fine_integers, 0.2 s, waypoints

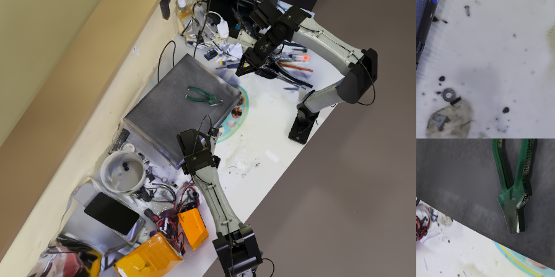R 277 -276 239, 41 60 -68, 5 -76 -65, 42. L 261 26 127, 0 -29 -96, -100 -9 2, 30. Camera 142 246 1198, 13 -27 -96, -90 -43 -1
27656,-27575,23876,-23836,1287,-5324,4207,26101,2560,12672,21502,-19658,2939,2979

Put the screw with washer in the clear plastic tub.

27640,-27567,23862,-23837,1297,-5324,4248,22253,697,13081,20490,-20298,3119,3070
